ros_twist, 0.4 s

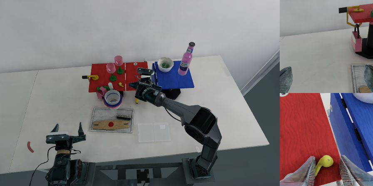R 398 -56 194, 68 -15 -72, -20 -98 1, 35. L 181 326 173, 97 10 -23, 7 -99 -11, 100. Camera -123 11 916, 54 -3 -84, -4 -100 1

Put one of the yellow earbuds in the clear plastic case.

right_twist: {linear: {x: -0.001, y: 0.000, z: 0.000}, angular: {x: 0.00, y: 0.00, z: 0.00}}
right_gripper: {position: 0.034}
left_twist: {linear: {x: 0.000, y: 0.000, z: 0.000}, angular: {x: 0.00, y: 0.00, z: 0.00}}
left_gripper: {position: 0.100}
